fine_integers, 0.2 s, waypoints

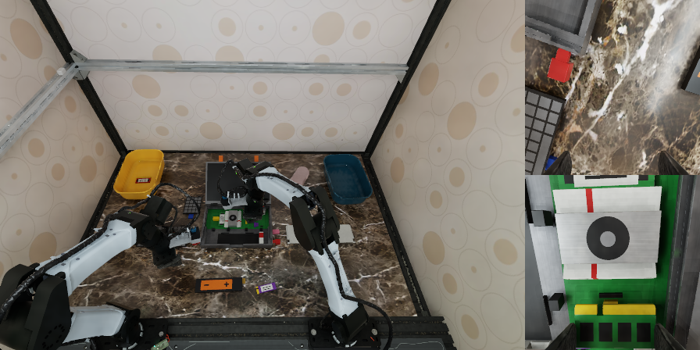R 381 -29 43, 0 15 -99, 100 -1 0, 59. L 213 205 76, 8 -23 -97, -94 -34 0, 63. Camera -129 -50 875, 65 -2 -76, -1 -100 2
38093,-2899,4289,-21532,-21303,-1597,5884,21261,20474,7617,24447,-17098,3027,6254

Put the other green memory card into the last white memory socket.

37895,-1973,4082,-21539,-21319,-1550,5346,21263,20479,7617,24457,-17105,3022,6216
